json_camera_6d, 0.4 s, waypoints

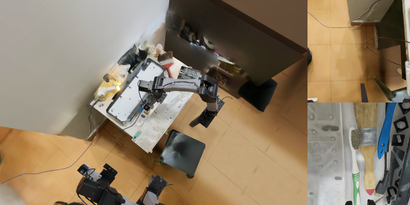R 18 -28 1228, -2 24 97, -81 -58 13, 17. L -247 328 906, -36 -9 93, 64 -75 18, 92. Camera 1277, 0 -24 -97
{"right": {"position": [0.018, -0.028, 1.228], "rotation": [-0.589, 0.781, -0.208, -0.808, -0.575, 0.128], "gripper": 0.017}, "left": {"position": [-0.247, 0.328, 0.906], "rotation": [-0.681, -0.658, -0.321, 0.640, -0.748, 0.175], "gripper": 0.092}}

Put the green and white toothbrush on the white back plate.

{"right": {"position": [0.017, 0.000, 1.302], "rotation": [-0.569, 0.801, -0.186, -0.822, -0.550, 0.145], "gripper": 0.017}, "left": {"position": [-0.247, 0.328, 0.906], "rotation": [-0.681, -0.658, -0.321, 0.640, -0.748, 0.175], "gripper": 0.092}}
